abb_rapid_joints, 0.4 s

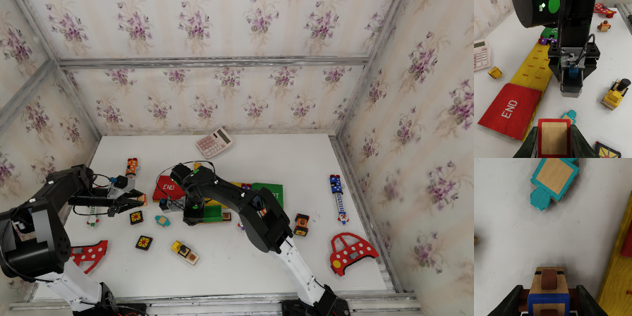R joints 48 136 116 -61 -11 -44, 307 92 36, -3 24 -97, 100 6 -1, 53. L joints 18 100 68 -66 61 102, 315 249 147, 21 -86 -47, -98 -19 -8, 31. Camera -126 -59 878, 65 -2 -76, -2 -100 1
T_ROB_R: MoveAbsJ [48.4,136.4,115.8,-60.5,-10.9,-44.0], vmax, fine, tool0;
T_ROB_R: g_MoveTo 53.5;
T_ROB_L: MoveAbsJ [17.7,99.7,68.4,-66.3,61.3,102.5], vmax, fine, tool0;
T_ROB_L: g_MoveTo 30.7;

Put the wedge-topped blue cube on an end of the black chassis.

T_ROB_R: MoveAbsJ [48.3,136.5,115.5,-60.2,-11.4,-44.1], vmax, fine, tool0;
T_ROB_R: g_MoveTo 18.3;
T_ROB_L: g_MoveTo 0.0;
